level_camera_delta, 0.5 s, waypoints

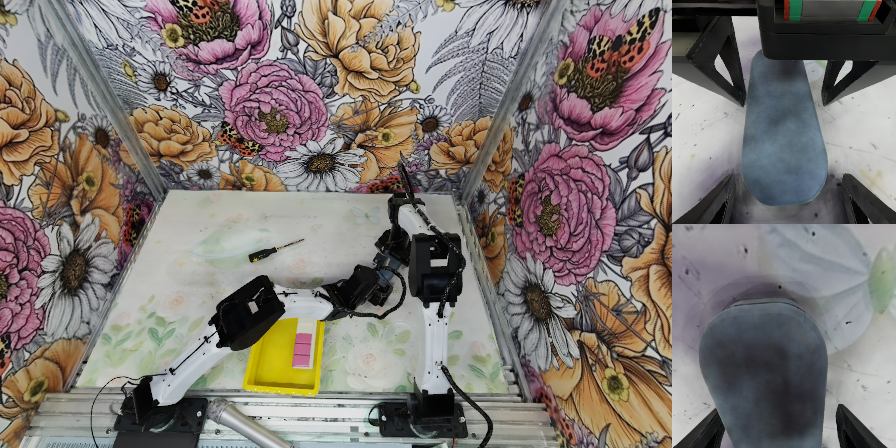R 196 871 572, 0 100 1, 76 1 -65, 77. L 147 881 508, 57 50 65, 76 -2 -65, 80. Camera 895, 1 77 64, 100 -1 0

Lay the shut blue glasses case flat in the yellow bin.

R502494496499501499501 L436455484488508517501
